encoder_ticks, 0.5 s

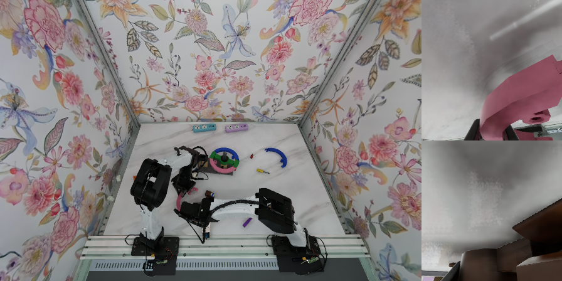R joints 78 122 84 -43 29 -109, 166 96 19, 50 4 -87, -8 100 0, 54. L joints -25 110 72 -77 -2 7, 221 211 43, -35 21 -91, -53 -85 1, 18. Camera -128 70 892, 63 -1 -77, -1 -100 0
2937,3433,3009,1558,2375,810,54,1767,3302,2872,1170,2024,2131,18

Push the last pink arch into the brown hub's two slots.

2937,3433,3009,1558,2375,810,13,1733,3301,2865,1224,2029,2117,0
